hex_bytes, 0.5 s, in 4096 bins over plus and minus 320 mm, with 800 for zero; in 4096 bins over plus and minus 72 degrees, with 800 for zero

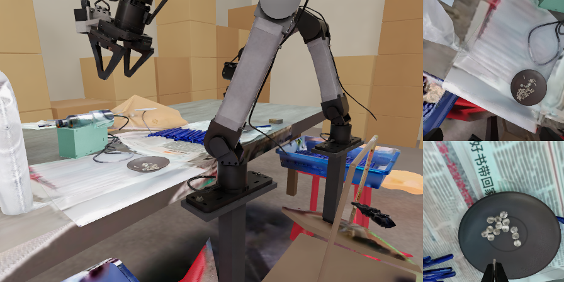R 116 205 1092, -12 99 5, 81 6 58, 3. L -198 6 583, -40 91 10, 23 -1 97, 92. Camera 267, 0 27 96, 100 2 0

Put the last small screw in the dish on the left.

8027FD8027FB7FB804FFF800800800800800800000
